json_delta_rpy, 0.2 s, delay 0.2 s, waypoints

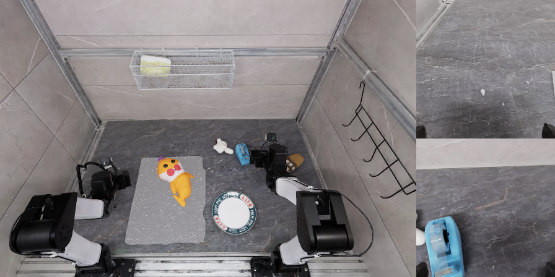R 432 -302 133, 89 -3 -46, -3 -100 -1, 94. L 362 359 64, 84 23 -48, 24 -97 -5, 94. Camera -125 -56 881, 65 0 -76, 0 -100 0

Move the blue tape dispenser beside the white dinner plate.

{"right": {"position": {"x": 18.1, "y": 21.9, "z": -8.0}, "rotation": {"roll": 19.5, "pitch": 24.8, "yaw": 24.5}, "grip": 0.91}}
